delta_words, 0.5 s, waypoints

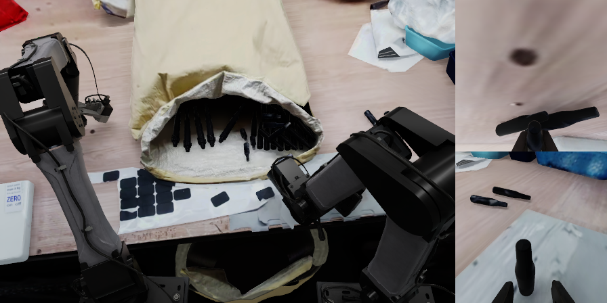R 244 690 369, 75 34 57, 60 -1 -80, 36. L -448 684 495, -35 89 -29, 62 -1 -78, 14. Camera 717, -5 84 54, 100 6 0

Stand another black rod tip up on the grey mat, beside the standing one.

R left 38 up 49 near 16 tipnear 9 ccw 15 open 1 L right 48 up 77 near 46 tipaway 12 ccw 8 tipright 14 close 14
